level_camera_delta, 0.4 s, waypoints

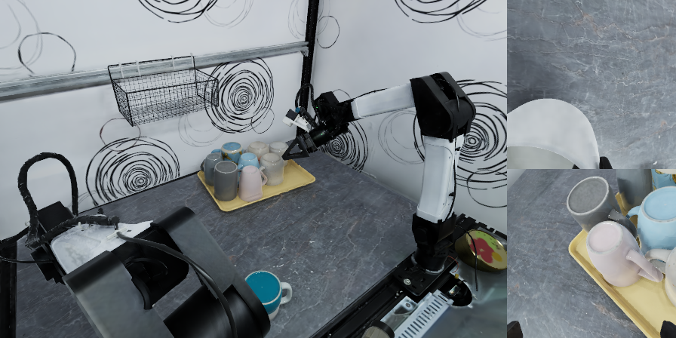R 107 444 782, -83 55 -7, 20 42 89, 94. L -248 488 377, 1 82 57, 60 -46 65, 9. Camera 615, 0 54 84, 100 0 0

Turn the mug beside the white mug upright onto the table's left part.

R528536591541469463501 L469498434470498527491
